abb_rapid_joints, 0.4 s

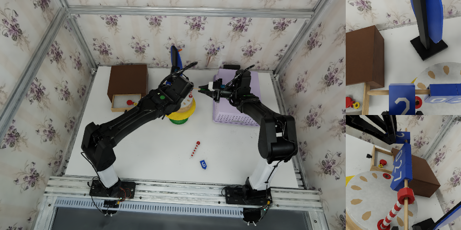R joints 8 108 71 13 -70 -48, 423 -79 224, 18 97 -14, 89 -10 45, 11. L joints -44 100 93 -43 -43 -22, 396 72 255, 81 15 -56, 1 -97 -25, 21. Camera -140 16 950, 50 3 -86, 5 -100 -1
T_ROB_R: MoveAbsJ [8.1,108.4,71.0,13.3,-69.6,-48.5], vmax, fine, tool0;
T_ROB_R: g_MoveTo 11.2;
T_ROB_L: MoveAbsJ [-44.2,100.5,92.6,-42.5,-42.6,-21.5], vmax, fine, tool0;
T_ROB_L: g_MoveTo 21.1;

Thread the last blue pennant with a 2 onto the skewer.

T_ROB_R: g_MoveTo 0.0;
T_ROB_L: MoveAbsJ [-46.9,104.6,95.5,-43.7,-44.4,-24.0], vmax, fine, tool0;
T_ROB_L: g_MoveTo 13.8;
